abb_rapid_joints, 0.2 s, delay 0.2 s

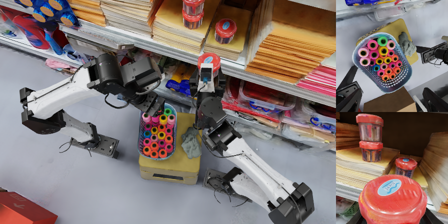R joints 55 64 48 18 45 -11, 299 -89 96, 98 17 2, 17 -97 17, 64. L joints -56 83 101 -88 6 -41, 143 60 29, 9 -33 -94, -30 -91 29, 88. Camera -91 -76 705, 32 11 -94, 29 -96 -1
T_ROB_R: MoveAbsJ [55.4,64.3,47.9,18.2,45.4,-11.2], vmax, fine, tool0;
T_ROB_R: g_MoveTo 64.0;
T_ROB_L: MoveAbsJ [-56.4,83.5,101.1,-88.3,6.4,-41.3], vmax, fine, tool0;
T_ROB_L: g_MoveTo 87.7;

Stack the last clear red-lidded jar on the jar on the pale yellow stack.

T_ROB_R: MoveAbsJ [41.7,80.2,69.6,18.1,39.6,-6.2], vmax, fine, tool0;
T_ROB_R: g_MoveTo 23.5;
T_ROB_L: MoveAbsJ [-84.7,79.0,85.5,-88.0,-19.2,-30.1], vmax, fine, tool0;
T_ROB_L: g_MoveTo 87.8;
